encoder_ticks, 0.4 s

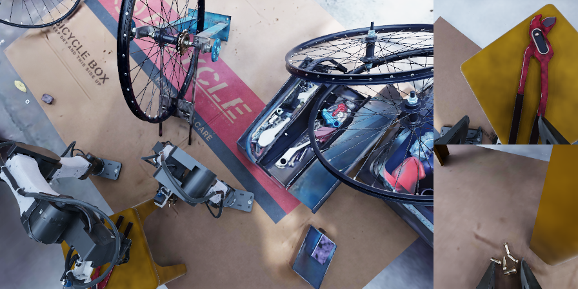R joints 67 98 33 -44 -51 -110, -55 -66 14, -79 14 -60, 19 98 -3, 25. L joints -112 102 124 -93 28 66, -204 -32 315, -54 -11 -83, 0 99 -13, 76. Camera 24 -340 1013, 16 15 -98, 22 -97 -11
2805,3158,2428,1550,1470,797,25,778,3203,3455,990,2369,2799,76

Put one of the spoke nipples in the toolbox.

2806,3160,2433,1552,1485,787,13,778,3203,3455,990,2369,2799,76
